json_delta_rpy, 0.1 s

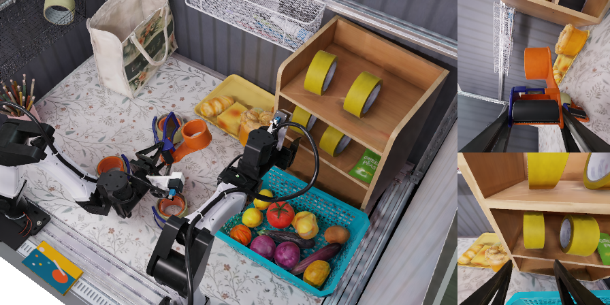R 478 -284 249, 96 -1 -27, -1 -100 0, 62. L 299 -18 174, 100 1 3, 4 -25 -97, 60. Camera -249 -593 1248, 49 33 -81, 55 -83 -1

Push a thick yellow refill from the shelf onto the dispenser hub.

{"right": {"grip": 0.70}, "left": {"grip": 0.21}}
